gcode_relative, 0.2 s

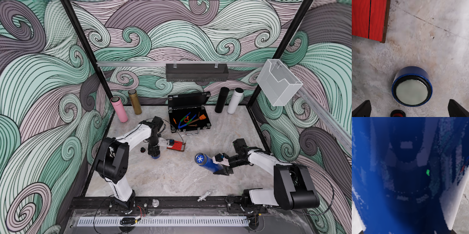R 177 -161 75, -2 79 -62, 100 3 1, 65. L 293 176 78, 4 -7 -100, -100 0 -4, 85. Camera -131 56 876, 65 0 -76, 0 -100 -1

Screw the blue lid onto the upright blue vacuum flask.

T1 G91 G1 X0.0 Y0.0 Z0.0 A0.0 B0.0 C0.0 S49.5
T2 G91 G1 X2.2 Y4.2 Z-3.4 A1.5 B0.3 C0.0 S84.7
